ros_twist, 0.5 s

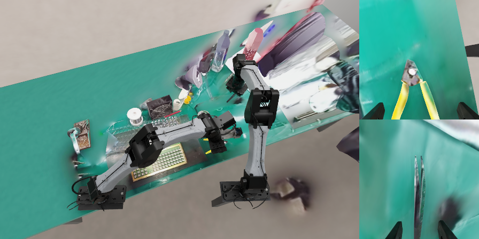R 510 -341 35, 14 -13 -98, -66 -75 0, 41. L 215 -215 41, 2 -38 -92, -100 -9 2, 82. Camera -110 -3 895, 47 -3 -88, -3 -100 2

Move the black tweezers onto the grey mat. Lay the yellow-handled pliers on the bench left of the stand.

right_twist: {linear: {x: 0.011, y: -0.004, z: -0.019}, angular: {x: 0.00, y: 0.00, z: -0.02}}
right_gripper: {position: 0.040}
left_twist: {linear: {x: 0.003, y: 0.002, z: -0.023}, angular: {x: 0.00, y: 0.00, z: 0.00}}
left_gripper: {position: 0.083}
